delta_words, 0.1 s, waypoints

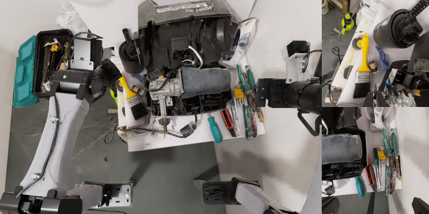R 299 510 207, -2 88 48, 100 2 1, 92. L -153 614 293, 11 87 49, 78 -38 50, 6. Camera 817, 1 96 30, 100 -1 0

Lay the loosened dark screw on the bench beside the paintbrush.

R right 0 L right 20 down 44 away 16 cw 4 tipright 4 close 6
